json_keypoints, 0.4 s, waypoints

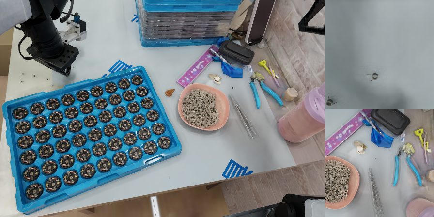R 280 -356 326, 50 0 -87, -1 -100 -1, 95. L 469 122 27, 4 -4 -100, -62 -79 1, 14. Camera 56 -9 553, 44 -19 -88, -20 -97 11
{"right": {"points": [220.4, -356.0, 429.8, 280.5, -298.7, 326.0, 279.4, -413.3, 325.3]}, "left": {"points": [464.2, 126.0, 147.0, 458.2, 108.4, 27.2, 479.0, 135.0, 27.0]}}

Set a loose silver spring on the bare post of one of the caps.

{"left": {"points": [466.8, 127.0, 131.4, 460.7, 109.3, 11.7, 481.4, 136.1, 11.5]}}
